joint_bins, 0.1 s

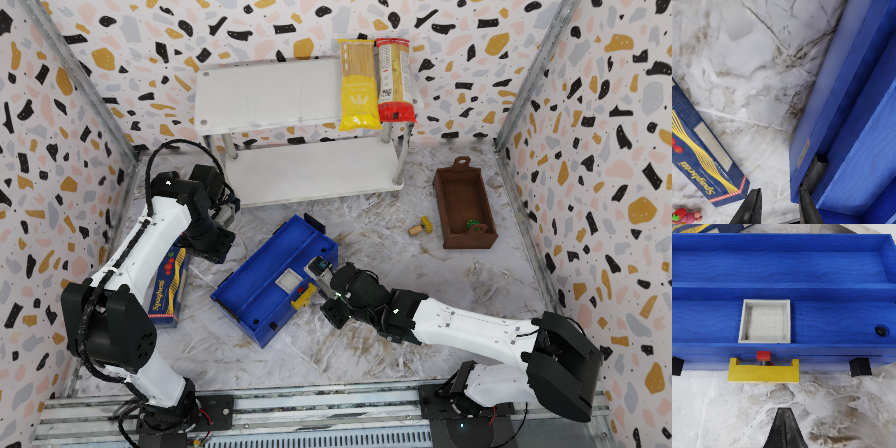R joints 57 75 43 -10 6 7, 215 -1 127, 49 56 -67, 74 -67 -2, 0. L joints -13 98 87 -78 -1 11, 306 235 148, 3 0 -100, -41 -91 -1, 25. Camera -121 -12 949, 53 -3 -85, -5 -100 0

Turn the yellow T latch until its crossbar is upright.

127 131 131 126 127 127 0 137 128 127 129 128 131 70
